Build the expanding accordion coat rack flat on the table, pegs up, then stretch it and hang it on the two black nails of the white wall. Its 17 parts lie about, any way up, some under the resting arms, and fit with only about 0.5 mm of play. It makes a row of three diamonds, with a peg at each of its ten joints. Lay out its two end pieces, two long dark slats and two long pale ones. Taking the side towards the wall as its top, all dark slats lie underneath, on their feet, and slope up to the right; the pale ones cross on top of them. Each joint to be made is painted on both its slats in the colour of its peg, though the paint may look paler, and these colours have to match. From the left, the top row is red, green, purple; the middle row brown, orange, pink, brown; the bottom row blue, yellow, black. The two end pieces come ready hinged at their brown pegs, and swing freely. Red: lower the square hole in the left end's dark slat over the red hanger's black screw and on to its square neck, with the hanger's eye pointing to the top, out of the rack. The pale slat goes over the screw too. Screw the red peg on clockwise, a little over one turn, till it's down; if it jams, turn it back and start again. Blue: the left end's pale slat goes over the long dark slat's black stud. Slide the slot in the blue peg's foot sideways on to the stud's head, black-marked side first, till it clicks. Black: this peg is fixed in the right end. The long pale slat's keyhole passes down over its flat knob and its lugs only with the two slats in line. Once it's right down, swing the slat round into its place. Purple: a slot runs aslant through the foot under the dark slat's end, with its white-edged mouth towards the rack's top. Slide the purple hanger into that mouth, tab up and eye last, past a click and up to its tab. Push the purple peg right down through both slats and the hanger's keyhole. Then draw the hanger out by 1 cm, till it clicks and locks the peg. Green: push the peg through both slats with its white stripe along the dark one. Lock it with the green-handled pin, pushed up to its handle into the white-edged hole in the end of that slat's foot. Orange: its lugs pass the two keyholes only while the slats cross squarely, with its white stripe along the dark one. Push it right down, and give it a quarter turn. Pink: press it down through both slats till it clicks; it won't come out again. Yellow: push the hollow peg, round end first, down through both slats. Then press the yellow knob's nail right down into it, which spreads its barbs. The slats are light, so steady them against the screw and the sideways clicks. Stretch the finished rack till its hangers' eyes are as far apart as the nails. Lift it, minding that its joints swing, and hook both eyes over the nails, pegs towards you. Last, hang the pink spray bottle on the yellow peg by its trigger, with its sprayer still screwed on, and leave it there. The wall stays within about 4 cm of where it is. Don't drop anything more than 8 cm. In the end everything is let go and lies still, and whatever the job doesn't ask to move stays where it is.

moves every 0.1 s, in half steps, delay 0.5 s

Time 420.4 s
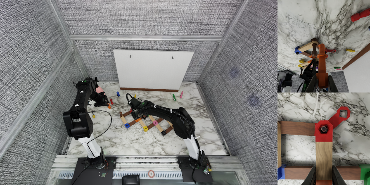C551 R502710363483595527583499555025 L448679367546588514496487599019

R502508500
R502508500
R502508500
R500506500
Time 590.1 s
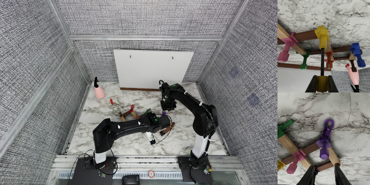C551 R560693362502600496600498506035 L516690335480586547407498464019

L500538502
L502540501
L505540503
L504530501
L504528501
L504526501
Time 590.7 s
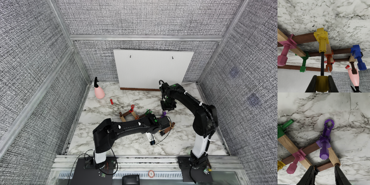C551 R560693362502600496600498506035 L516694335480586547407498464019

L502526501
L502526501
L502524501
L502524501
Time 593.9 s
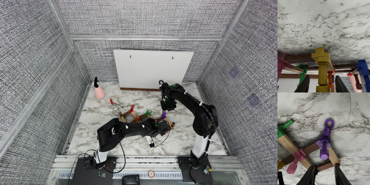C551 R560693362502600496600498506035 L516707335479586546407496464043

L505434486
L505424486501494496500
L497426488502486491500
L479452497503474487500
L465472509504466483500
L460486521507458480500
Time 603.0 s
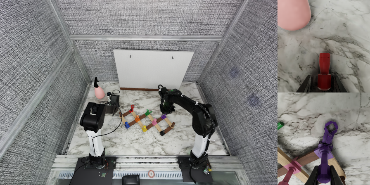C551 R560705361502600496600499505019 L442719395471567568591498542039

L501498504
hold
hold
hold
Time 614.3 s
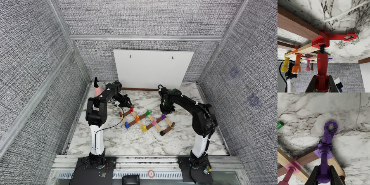C551 R560704361502600495600499505019 L489699375566575492515498599019

hold
hold
L500500500500500502518
L500500500500500502518
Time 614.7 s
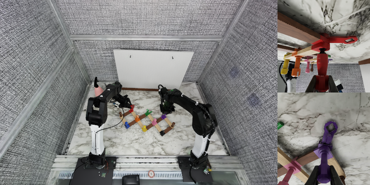C551 R560704361502600495600499505019 L489700375566575492515498599019

L500500500500500502513
hold
hold
hold
L498500500503500514500
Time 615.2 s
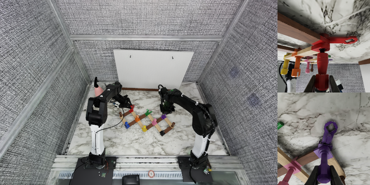C551 R560704361502600495600499505019 L489700375566575492515498599035

L498500500505500528500
L500498500507500537500
L500492502509498543500
L495484505512498546500
L489480507512496548500
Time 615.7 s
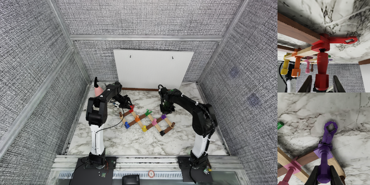C551 R560704361502600495600499505019 L489701375565576492514498599035

L487476505512496548500
L485478504512494548500
L484478502513494550500
L482480503513494550500
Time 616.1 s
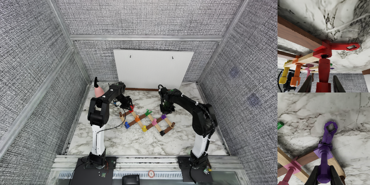C551 R560704361502600495600499505019 L491704374552585492517499599035

L483480504511496551500
L480486503511496551500
L480494501506494540500
L479500497501494527500
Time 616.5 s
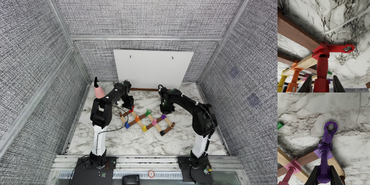C551 R560704361502600495600499505019 L491703375532595496517498598035

L479498499500494516500
L484494502501496510500
L488492503502498508500
L490492502501498506500
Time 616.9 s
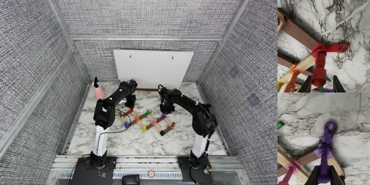C551 R560704361502600495600499505019 L492701375511599503518495598035

L492494502
L496496501
hold
hold
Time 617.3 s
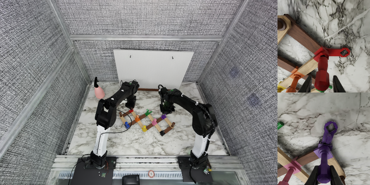C551 R560704361502600495600499505019 L491702375503600503517497598035

hold
hold
hold
hold
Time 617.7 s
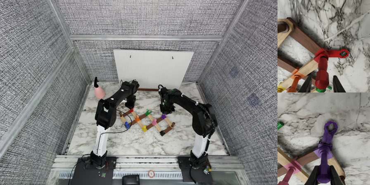C551 R560704361502600495600499505019 L490701375502600504517496599035

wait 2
L498504500500504500500
L494506501500508500500
L494508501500512500500
L494510501500516500500
L494510501500512500500
L494510501500508500500
L494510501
L494510501
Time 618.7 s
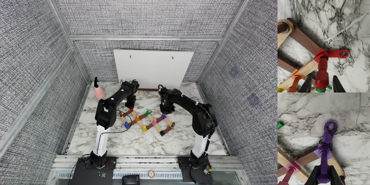C551 R560704361502600495600499505019 L490701375501600503518496598035

L494510501
L496508501
L498504500
hold
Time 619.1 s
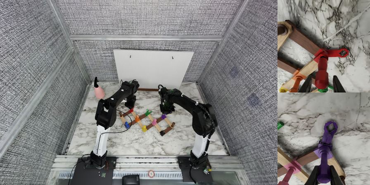C551 R560704361502600495600499505019 L490701375502600503522496597035

hold
hold
hold
L500500500500500500494
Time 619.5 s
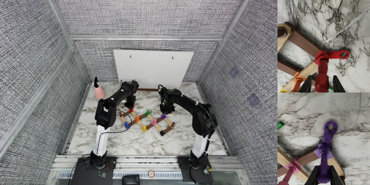C551 R560704361502600495600499505019 L489702375501600503523497597035

L500500500500500500494
L500500500500500500488
L500500500500500500488
L500500500500500500488
L500500500500500500489
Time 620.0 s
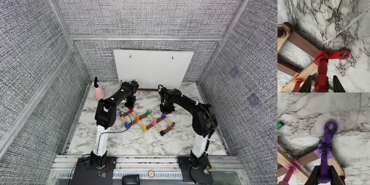C551 R560704361502600495600499505019 L489702375502600503523496597033

L500500500500500500489
L500500500500500500494
L500500500500500500494
L500500500500500500494
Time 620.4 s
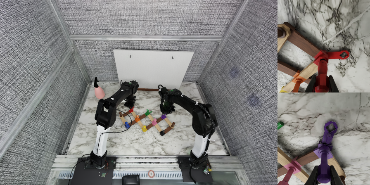C551 R560704361502600495600499505019 L489702375502600503523496597020

L500500500500500500504
hold
hold
L500504500
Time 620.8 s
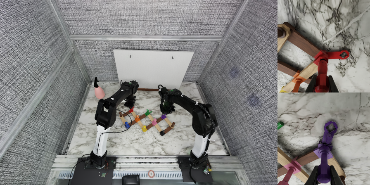C551 R560704361502600495600499505019 L489702375502600503523496597020

L500510500
L500510500500544500500
L500508500502586500500
L500508500502620501500
L500508500502638501500
L500508498502648501500
L500508498502652501500
L500508498502656501500
L500506498502656501500
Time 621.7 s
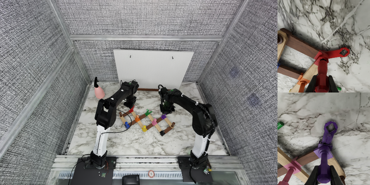C551 R560704361502600495600499505019 L489702375503600503551496586020

L500506498502656501500
L500506498502656501500
L500504498502656501500
L500504498502658501500
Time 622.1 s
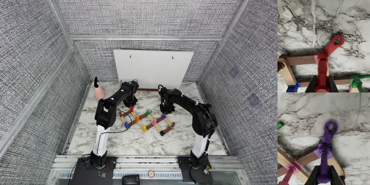C551 R560704361502600495600499505019 L488703375504600502595495532020

L500504498503658503500
L500504498503658503500
L500502498502656501500
L500502498502656501500
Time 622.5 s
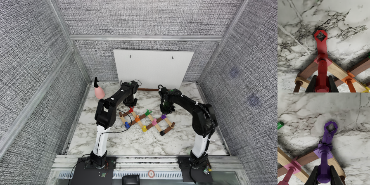C551 R560704361502600495600499505019 L487703376505600499591495459020

L500502498502656501500
L500500500502658501500
L500500500502658501500
L500500500502658501500
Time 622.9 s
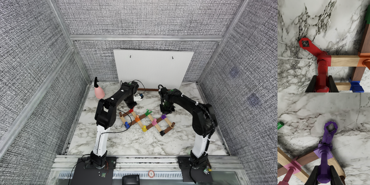C551 R560704361502600495600499505019 L487703376503600497538496408020

L500500500502614501500
L500500500502570500500
L500498500500536500500
L502498500500518500500
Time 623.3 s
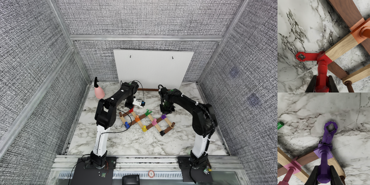C551 R560704361502600495600499505019 L487703377500600497465497406020

L502498500500508500500
hold
hold
hold
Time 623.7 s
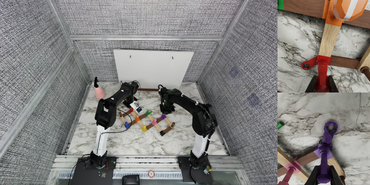C551 R560704361502600495600499505019 L488704377499600497427497431020

L502498500500500500514
L500498500500500500513
L502498500500500498509
hold
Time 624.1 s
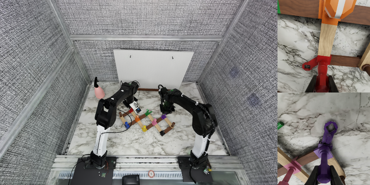C551 R560704361502600495600499505019 L488704377499600498425498434020

hold
hold
L502498500500454498500
L502498500499410496500
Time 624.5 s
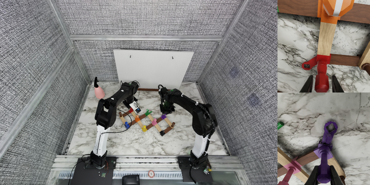C551 R560704361502600495600499505019 L487704377498600498425497434032

L502498500497372497500
L502498500497352497500
L502498500497342497500
L502498501497338497500
L502498501499334496500
L505498503499334496500
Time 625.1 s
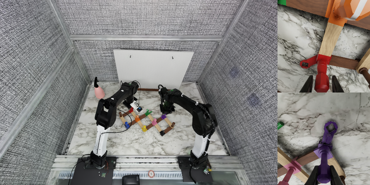C551 R560704361502600495600499505019 L487704377499600497447497415032

L505498503499332496500
L505498503499332496500
L505498503499332496500
L505498505499334496500
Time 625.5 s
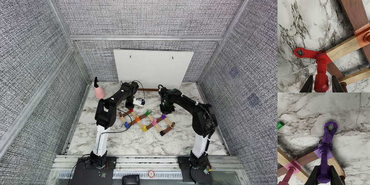C551 R560704361502600495600499505019 L486704376501600496518496402032

L503498505499334496500
L503498505499334496500
L504498507500332498500
L502498508500332498500
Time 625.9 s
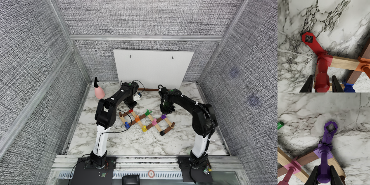C551 R560704361502600495600499505019 L486704375503600498583497444032

L502498508502376500500
L500498508502422500500
L500498508502458500500
L500498508504478499500
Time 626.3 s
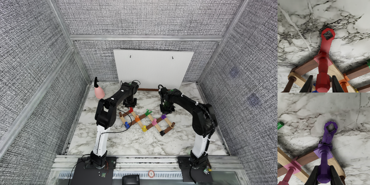C551 R560704361502600495600499505019 L487704374504600499600496508032

L500498508504486501500
L500500506504492501500
L500498506
L500500506
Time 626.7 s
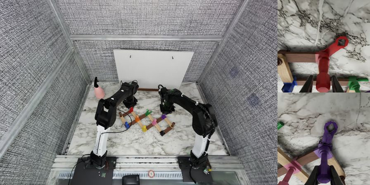C551 R560704361502600495600499505019 L488704374504600501579497561032

L499500504
hold
hold
hold
